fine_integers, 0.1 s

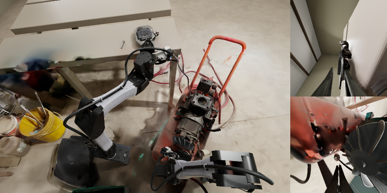R 65 -95 464, 59 -20 -79, 75 -22 62, 0. L 492 158 835, 99 15 8, 8 -3 -100, 24. Camera -86 8 1343, 47 18 -87, 20 -98 -9
6513,-9548,46358,20484,15135,5044,0,49175,15753,83456,-12415,10247,-11595,2392

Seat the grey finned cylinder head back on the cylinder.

6454,-9600,46291,20495,15137,5039,0,49285,15894,83062,-12463,10292,-11470,2416
